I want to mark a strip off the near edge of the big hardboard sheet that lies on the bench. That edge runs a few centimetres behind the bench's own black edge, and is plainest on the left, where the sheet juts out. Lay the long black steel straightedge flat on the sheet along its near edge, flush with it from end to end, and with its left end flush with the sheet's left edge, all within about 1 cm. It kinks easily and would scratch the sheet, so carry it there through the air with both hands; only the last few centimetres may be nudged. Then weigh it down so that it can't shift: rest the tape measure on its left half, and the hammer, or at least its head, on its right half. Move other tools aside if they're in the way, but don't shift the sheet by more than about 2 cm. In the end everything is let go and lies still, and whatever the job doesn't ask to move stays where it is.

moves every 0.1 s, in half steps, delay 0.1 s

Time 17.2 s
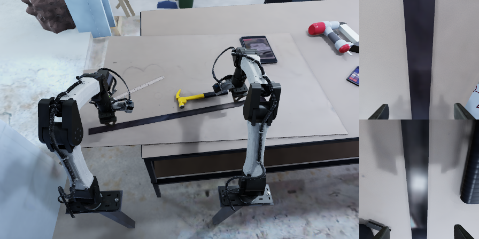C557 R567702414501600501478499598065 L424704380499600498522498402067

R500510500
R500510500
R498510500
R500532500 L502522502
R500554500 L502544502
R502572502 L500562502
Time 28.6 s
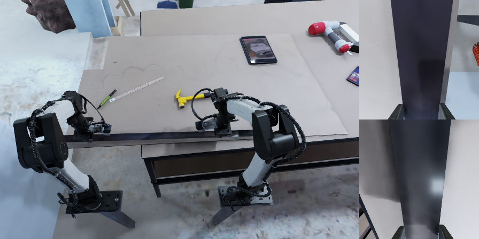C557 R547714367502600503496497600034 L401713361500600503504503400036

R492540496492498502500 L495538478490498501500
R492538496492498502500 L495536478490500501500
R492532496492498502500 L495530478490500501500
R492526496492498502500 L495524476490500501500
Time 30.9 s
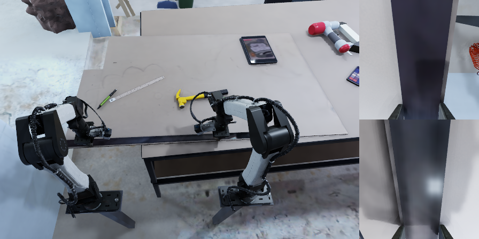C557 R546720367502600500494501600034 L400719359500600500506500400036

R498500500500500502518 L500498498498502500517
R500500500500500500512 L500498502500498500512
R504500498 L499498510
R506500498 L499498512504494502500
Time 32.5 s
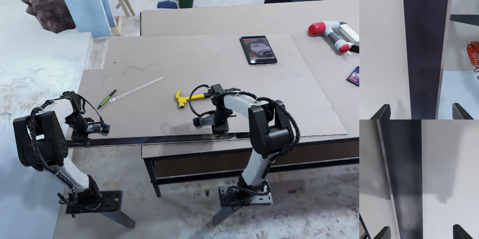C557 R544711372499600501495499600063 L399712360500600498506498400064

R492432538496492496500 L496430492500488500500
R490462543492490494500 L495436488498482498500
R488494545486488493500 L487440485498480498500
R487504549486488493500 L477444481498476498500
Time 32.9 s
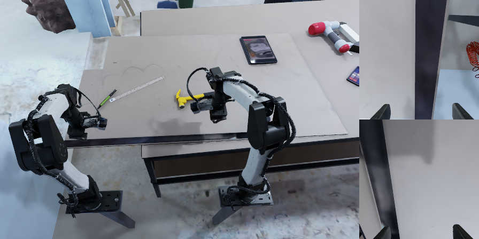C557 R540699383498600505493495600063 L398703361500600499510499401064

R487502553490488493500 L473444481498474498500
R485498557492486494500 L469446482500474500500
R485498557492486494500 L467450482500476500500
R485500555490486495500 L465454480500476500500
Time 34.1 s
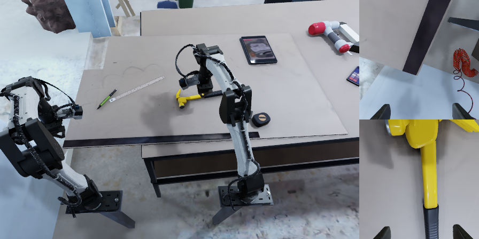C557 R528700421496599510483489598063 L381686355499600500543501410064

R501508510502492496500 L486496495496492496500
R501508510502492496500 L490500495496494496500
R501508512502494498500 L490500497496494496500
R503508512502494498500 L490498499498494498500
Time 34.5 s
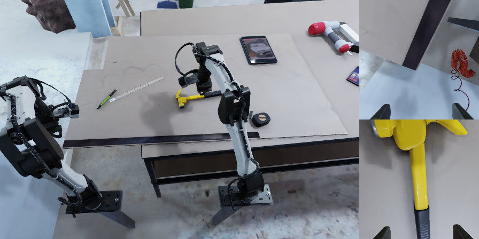C557 R527700424495599513482486597063 L379684355499600500546500411064

R503510512502494498500 L490498499498494498500
R499508512504494498500 L490498499498494498500
R498508508502494498500 L490500499498494498500
R500508506502494498500 L492502498498496496500
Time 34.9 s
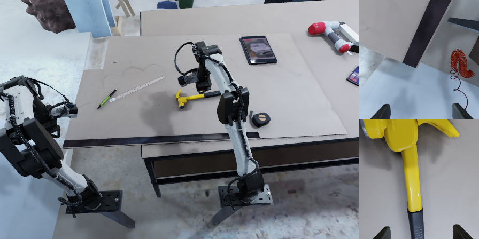C557 R526700426495599515481484597063 L378684354499600500548501412064

R502508504502494496500 L496504500
R502508502 L498504500
R504508500 L498504502
R506508500
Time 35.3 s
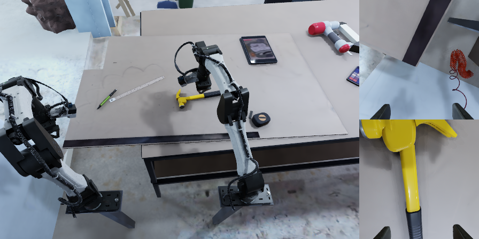C557 R526700426494599516481483597063 L377684354499600500549500413064

R506508500
R504506500
R504504500
R504502502
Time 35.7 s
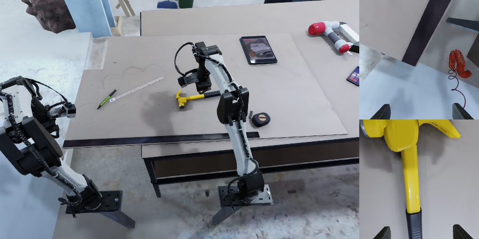C557 R526701426495599516479484596063 L377684354500600499550499413064

R504500500
R504498502
hold
hold
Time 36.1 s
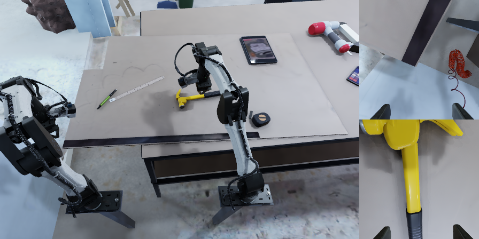C557 R527702426496599516478484596063 L377684354500600499550499413064

hold
R498524500496500500500
R494550500492500498500
R494578498486500497500
R496602498484500495500
R496586498486500497500
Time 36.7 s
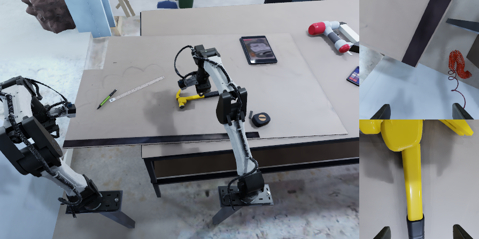C557 R526708426497599512478488597063 L377684354501600499550499413064

R496556500492500498500
R494526502
R494508504
R494498504502500502492
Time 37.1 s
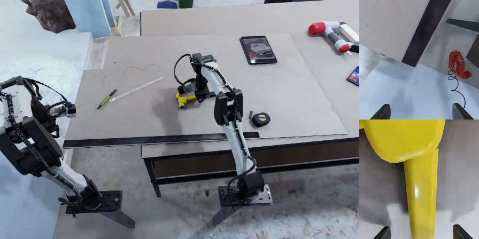C557 R527718425499600506478494597063 L377684354501600499550499413064

R494498504502500502492
R494498502502500502484
R494498502500500502484
R496498500500500500484
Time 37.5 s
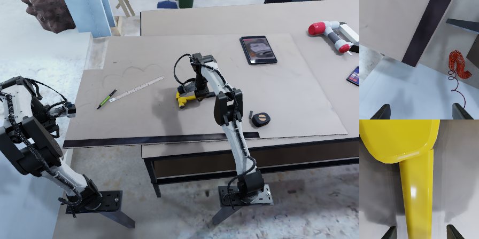C557 R527718426499600507478493597047 L377684354501600499550499413064

R496498498500500500484
R499504490496500500484
R498504494498500500484
R496500498500500500484
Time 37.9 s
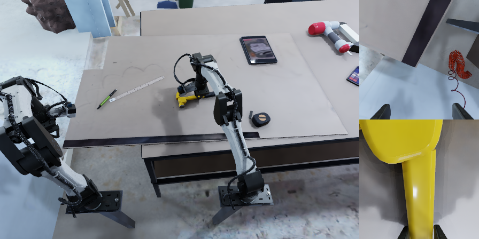C557 R527719426499600507478493597024 L377684354501600499550499413064

R496496500500500502486
R496496502502500502492
R496496502502500502492
R496478502504500502492
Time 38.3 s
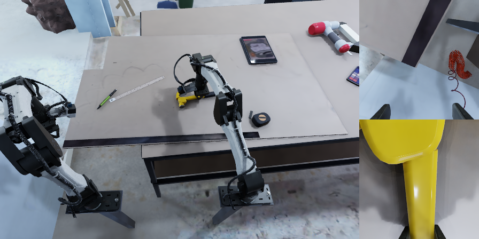C557 R527719426499600506478494597023 L377684354501600499550499413064

R496462500504500502490
R498430500510500503490
R496398504516500507490
R496400504516500507490
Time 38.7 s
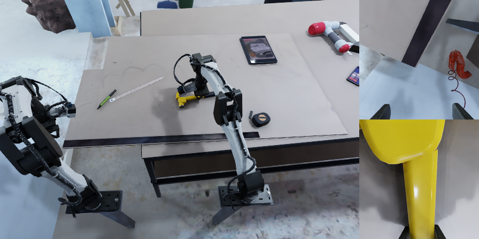C557 R526719426499600506478494597023 L377684354501600499550499413064

R496402506516500507490
R496406506516500507490
R496412506514500505490
R496416506514500505490
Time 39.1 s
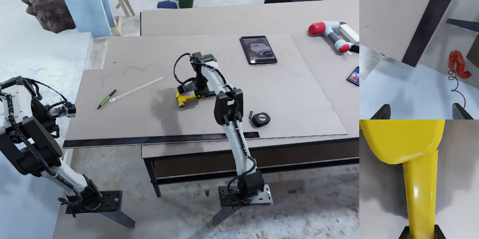C557 R527717425499600507478493597023 L377684354501600499550499413064

R496416508514500505490
R496422508514500505490
R496430508514500505490
R496446506510500505490
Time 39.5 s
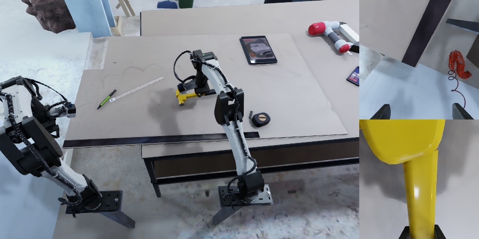C557 R526711426498600509478490597023 L377684354501600499550499413064

R498474504506500504490
R500508500
R500526498
R500528498
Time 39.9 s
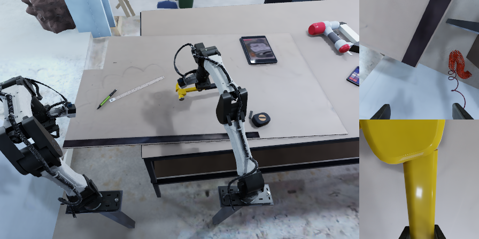C557 R526703426496599515478485596023 L377684354501600499550499413064

R500518502
R498512506
R498510506
R498510506
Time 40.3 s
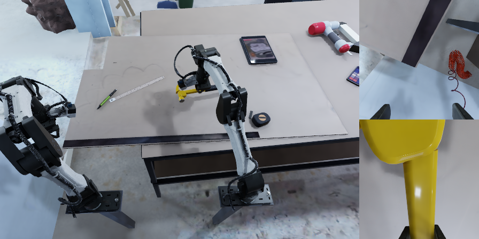C557 R526705425496599513478487597023 L377684354501600499550499413064

R500510506
R500510504
R502510502
R502508500
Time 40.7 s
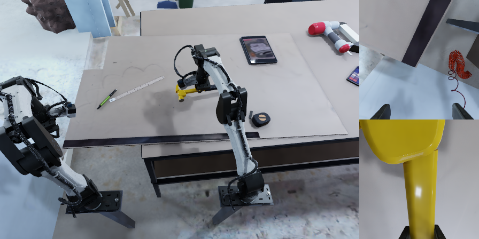C557 R526705426496599514478486596023 L377684354501600499550499413064

R502508500
R509508480498504498490
R516508459496504498490
R525496435498506498490
R525456435508508502490
R518430457520510505490
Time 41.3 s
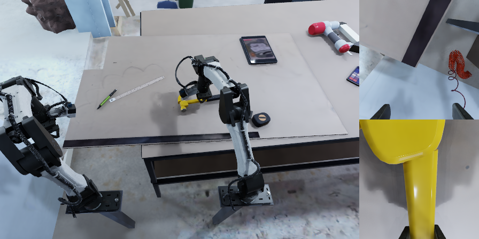C557 R529715415500600502478498598023 L377684354501600499550499413064

R516428461522510507490
R519446451518510505490
R527466435510510501490
R520476453506508500490
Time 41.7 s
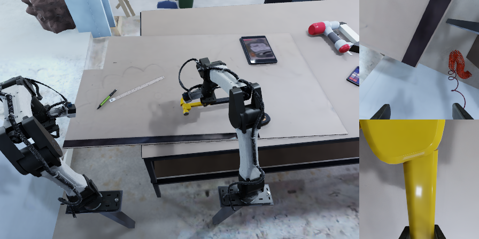C557 R533709405498600508482492598023 L377684354501600499550499413064

R520474455506510500490
R521472451508510500490
R528472428506510500490
R523470445504508500490
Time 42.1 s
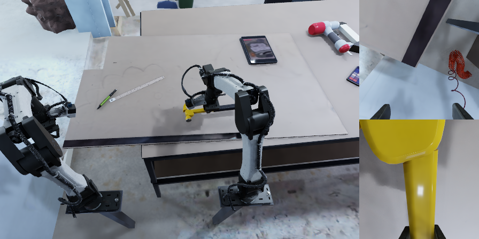C557 R536709395498600507485493599023 L377684354501600499550499413064

R523472447506508500490
R525478443506510500490
R532484420502510498490
R525482439500510498490
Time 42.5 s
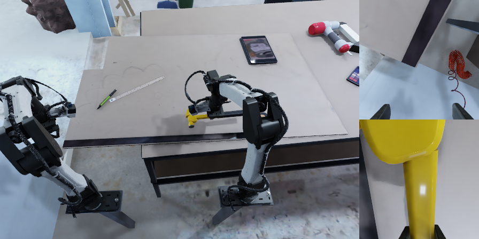C557 R539707385498600508487492599023 L377684354501600499550499413064

R525488445502510498490
R527496439502510498490
R534504418500510496490
R530524428498510496490
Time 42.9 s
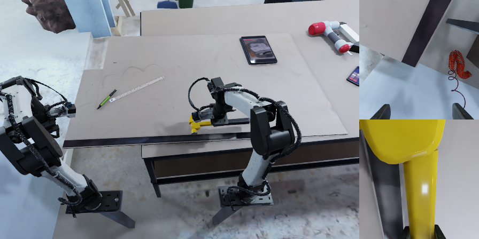C557 R543707375498600508491492599023 L377684354501600499550499413064

R522544453500510496490
R513550479502508496490
R506546498504506498490
R502532508506504498490
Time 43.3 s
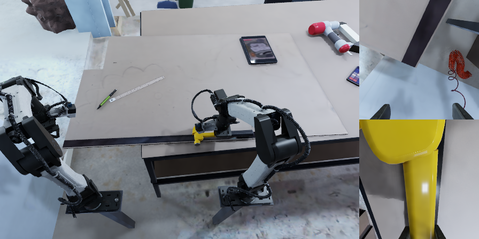C557 R546714365499600505494495600023 L377684354501600499550499413064

R503530510
R504526502
R508522494496502494490
R508518492494502494519
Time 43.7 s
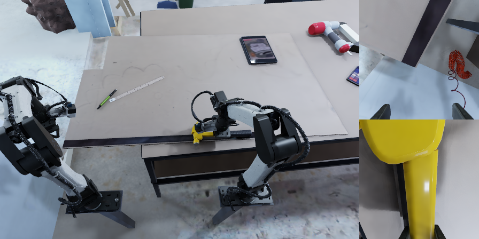C557 R545716368497599510494490599023 L377684354501600499550499413064

R509516489494502494519
R509516489494502494514
R509516487492502492500
R509516485492502492500
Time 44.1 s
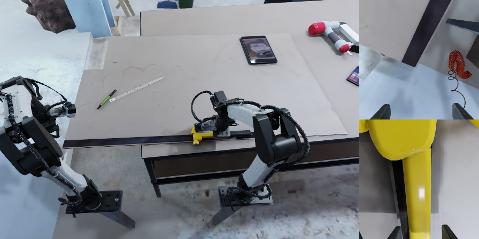C557 R545716368497599511495489599041 L377684354501600499550499413064

R509514487492502494500
R507498490496502494513
R506482492496500496513
R506448492498500496507
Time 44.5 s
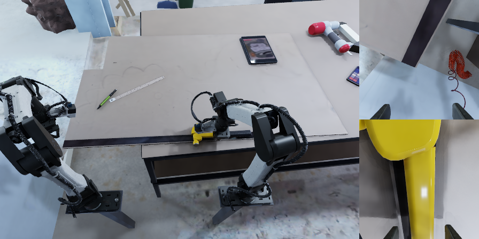C557 R545717368498600509495491599050 L377684354501600499550499413064

R504416494
R514396503500512502540
R526390507500526506540
R554416505494538508521
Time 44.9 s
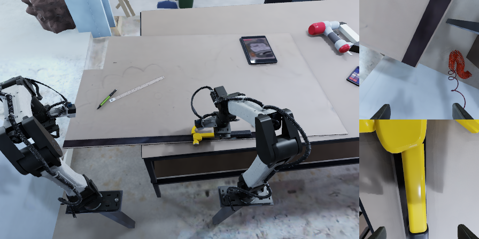C557 R546708369498600509497491600083 L377684354501600499550499413064

R576442506492548508500
R583464508491550513500
R577472512495550516500
R571478520497548518500
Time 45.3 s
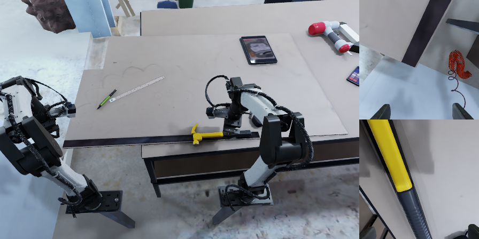C557 R559701372499600508522492597093 L377684354501600499550499413064

R567486524499548520500
R566492529499548520500
R566494531499548520500
R568492534503548520500
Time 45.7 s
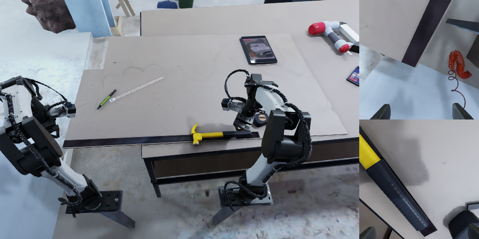C557 R573701376496600509548494588093 L377684354501600499550499413064

R568490536505548520500
R568490538507548520500
R566490541509546518500
R544490534509534516500
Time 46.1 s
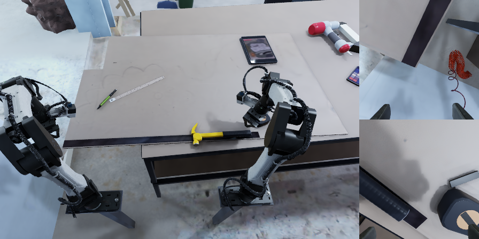C557 R586701380493599510569497572093 L377684354501600499550499413064

R538490532509530514500
R532488534511526513500
R536488536511526511500
R534490532511524511500
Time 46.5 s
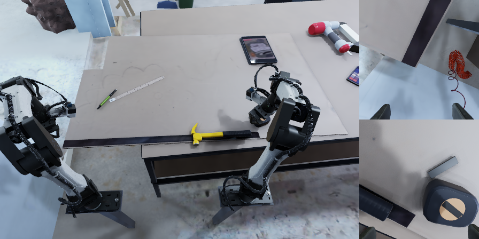C557 R593702383492599512580499560093 L377684354501600499550499413064

R528488529511520509500
R521488527511518509500
R519488527511516509500
R517488527510514507500
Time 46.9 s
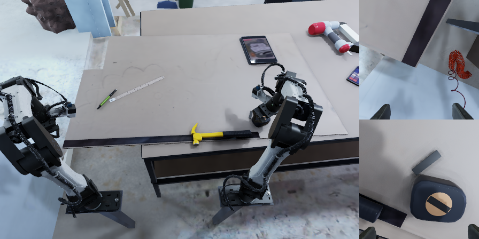C557 R597702385491599514586500551093 L377684354501600499550499413064

R519488525510512507500
R519488525510512507500
R517488525510510507500
R511488523510506505500
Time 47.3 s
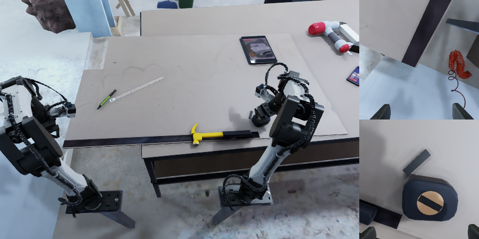C557 R600702386491598515589501546093 L377684354501600499550499413064

R505488520510504505500
R503488520510502505500
R501488518510502505500
R503488518508502506500
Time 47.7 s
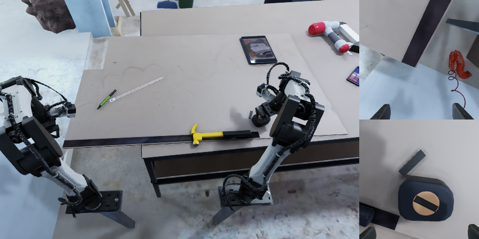C557 R601702386491598516589501545093 L377684354501600499550499413064

R503488516508502506500
R503492512506500504500
R498498504
hold
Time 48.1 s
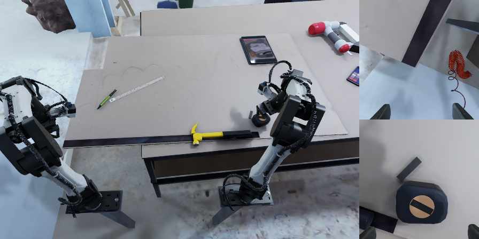C557 R601700388489597520590501544093 L377684354501600499550499413064

hold
hold
hold
R502528502498502498500
R502554506498506498500
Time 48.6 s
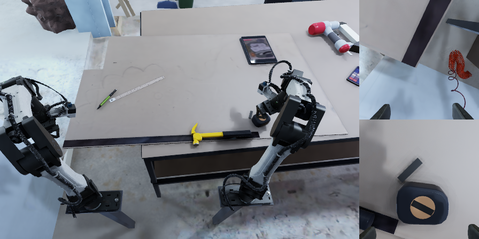C557 R601700389489597520590501544093 L377684354501600499550499413064

R500580504498508500500
R498598494496508500500
R498584494498506498500
R500564498
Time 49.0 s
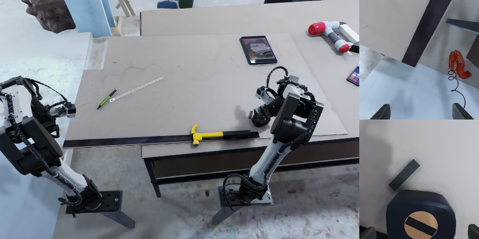C557 R601711389488597520591502541093 L377684354501600499550499413064

R502534502
R502520500
R500514494498502498492
R497514488496502498492
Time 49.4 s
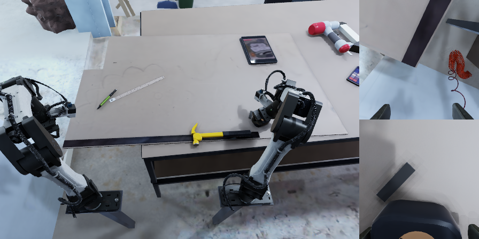C557 R602715391490597522591500541092 L377684354501600499550499413064

R495514486494500500484
R497514486494500498484
R499512488496500498484
R501512490496500496484
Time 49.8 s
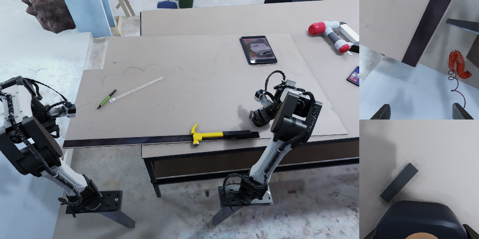C557 R601716390489597522592501540079 L377684354501600499550499413064

R501512490496500496492
R501512490496500496492
R503494490496502496492
R501476488
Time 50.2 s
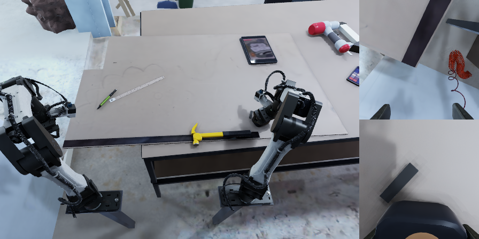C557 R601716390489597522592501540079 L377684354501600499550499413064

R501438490
R503402490
R504404494
R504416500
R502436496
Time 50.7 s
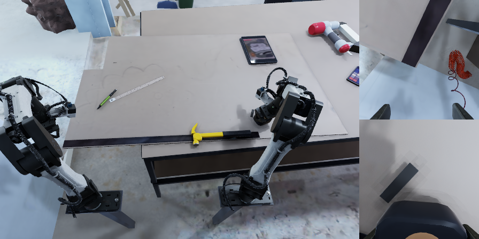C557 R602711390489597519592503540079 L377684354501600499550499413064

R500448494
R502448498504500496490
R504448502506500496490
R504452506508500496490
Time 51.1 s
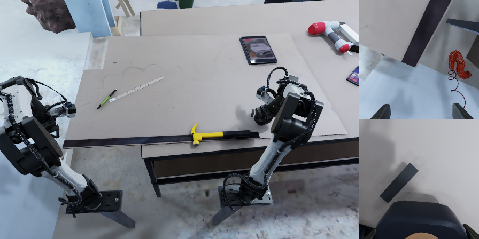C557 R602709389488598517592504540079 L377684354501600499550499413064

R502466506508500496490
R502486502
hold
R500506500
